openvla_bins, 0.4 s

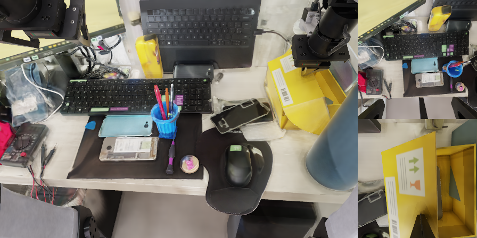R 300 -116 588, 8 38 92, 100 1 -9, 0. L -207 -138 427, 10 20 97, 99 2 -11, 92. Camera 530, -5 -64 -77

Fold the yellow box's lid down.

132 136 137 128 128 127 0 128 128 128 128 128 128 255
